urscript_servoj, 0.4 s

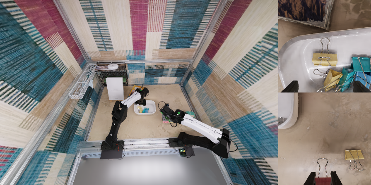R joints 46 61 49 -61 21 43, 196 -194 144, 44 -4 -90, -2 -100 4, 19. L joints -38 126 111 -68 -8 -29, 372 40 90, 16 4 -99, -15 -99 -6, 71. Camera -111 51 901, 63 -1 -78, -4 -100 -2
servoj([0.8008, 1.0644, 0.8639, -1.0576, 0.3666, 0.7522]) # right
rq_move(200) # right
servoj([-0.6678, 2.1955, 1.9378, -1.1929, -0.1329, -0.5099]) # left
rq_move(50) # left

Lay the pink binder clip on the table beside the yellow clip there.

servoj([0.8119, 1.0250, 0.7690, -0.9173, 0.3776, 0.7511]) # right
rq_move(236) # right
servoj([-0.6496, 2.2569, 1.8139, -1.0046, -0.1326, -0.4820]) # left
rq_move(47) # left
